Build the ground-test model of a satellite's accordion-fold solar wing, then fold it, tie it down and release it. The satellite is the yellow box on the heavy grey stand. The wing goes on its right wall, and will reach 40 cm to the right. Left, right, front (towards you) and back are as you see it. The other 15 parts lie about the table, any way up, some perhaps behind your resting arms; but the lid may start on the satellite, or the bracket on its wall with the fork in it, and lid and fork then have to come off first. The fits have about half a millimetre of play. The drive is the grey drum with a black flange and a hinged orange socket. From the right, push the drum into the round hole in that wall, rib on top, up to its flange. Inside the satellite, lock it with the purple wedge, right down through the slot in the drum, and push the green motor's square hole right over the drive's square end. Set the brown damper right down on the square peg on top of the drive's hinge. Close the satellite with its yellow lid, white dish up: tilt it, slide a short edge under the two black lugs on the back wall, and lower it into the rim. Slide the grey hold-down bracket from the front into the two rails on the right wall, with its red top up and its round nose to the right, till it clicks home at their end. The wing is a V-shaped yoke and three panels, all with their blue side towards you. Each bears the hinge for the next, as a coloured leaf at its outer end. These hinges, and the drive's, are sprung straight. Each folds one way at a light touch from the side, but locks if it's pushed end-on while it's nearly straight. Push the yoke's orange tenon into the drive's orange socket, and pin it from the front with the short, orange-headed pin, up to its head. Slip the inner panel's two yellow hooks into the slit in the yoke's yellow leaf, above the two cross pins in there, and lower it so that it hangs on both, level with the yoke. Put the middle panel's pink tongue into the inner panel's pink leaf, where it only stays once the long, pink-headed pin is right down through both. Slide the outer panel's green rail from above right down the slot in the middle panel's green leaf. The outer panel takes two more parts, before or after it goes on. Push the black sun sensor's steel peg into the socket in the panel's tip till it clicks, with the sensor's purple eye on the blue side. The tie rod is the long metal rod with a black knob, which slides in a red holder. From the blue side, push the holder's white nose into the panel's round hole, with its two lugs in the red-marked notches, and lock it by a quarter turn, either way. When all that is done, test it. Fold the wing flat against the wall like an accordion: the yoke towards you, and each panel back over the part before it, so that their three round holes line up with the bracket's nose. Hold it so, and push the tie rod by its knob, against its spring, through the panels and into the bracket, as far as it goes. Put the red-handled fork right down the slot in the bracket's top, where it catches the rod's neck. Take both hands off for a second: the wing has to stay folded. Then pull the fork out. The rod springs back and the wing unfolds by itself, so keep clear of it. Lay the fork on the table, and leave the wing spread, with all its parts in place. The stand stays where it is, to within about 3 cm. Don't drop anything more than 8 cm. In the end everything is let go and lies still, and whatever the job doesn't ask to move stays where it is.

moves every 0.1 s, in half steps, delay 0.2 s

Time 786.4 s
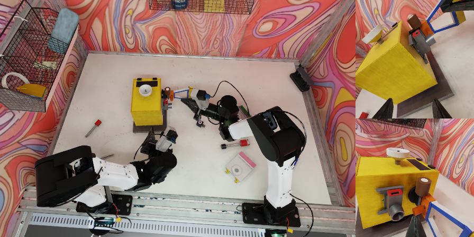C562 R504679369409500541541487590000 L480688339496519598581558492046

R484548502484502505500
R482546503485502503500
R486540505488502501500
R484528509493502500500
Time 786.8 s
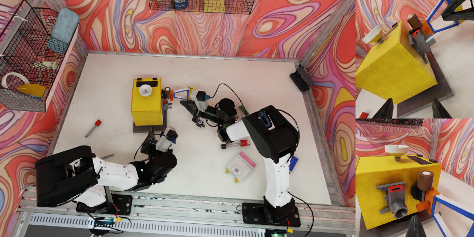C562 R503683369409499542542496591000 L480688339496519598581558492046

R482522513
R478524514
R479532513
R486538508495502496500
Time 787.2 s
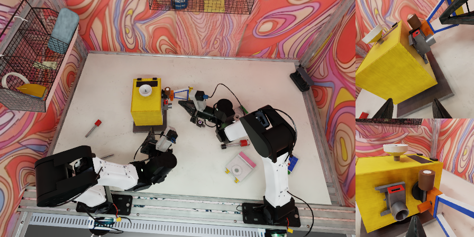C562 R501683369409498542542498591000 L480688339496519598581558492046

R490540507494502495500
R494538505494502495500
R494538505494502495500
R494538505494502495500
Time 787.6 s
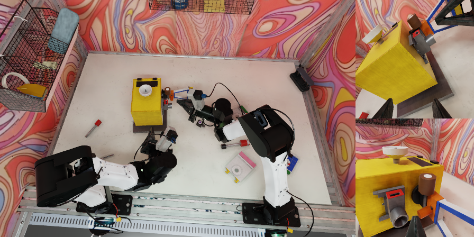C562 R500683370409497542542498591000 L480688339496519598581558492046

R494538505494502495500
R492538503494502495500
R492538503494502495500
R494534502495502496500
R495526504
R495524504
R495522504
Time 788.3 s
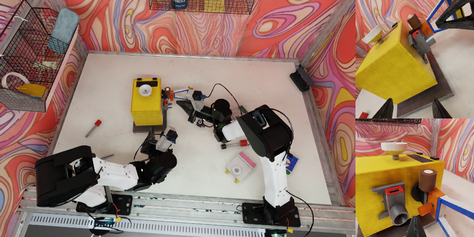C562 R500685370409499542542499591000 L480688339496519598581558492046

R497522502
R497520502
R497522502
R497522502
R497522502
R497520502
R497522502
R497518502
R497512502
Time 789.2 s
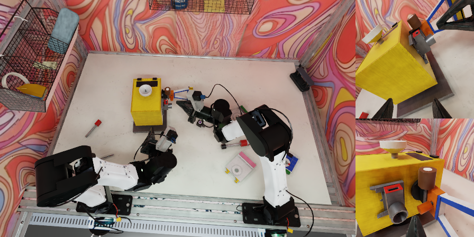C562 R500686370410499543543499590000 L480688339496519598581558492046

R497510502
R496510501
R496510501
R497508502
R498506501
R498506501
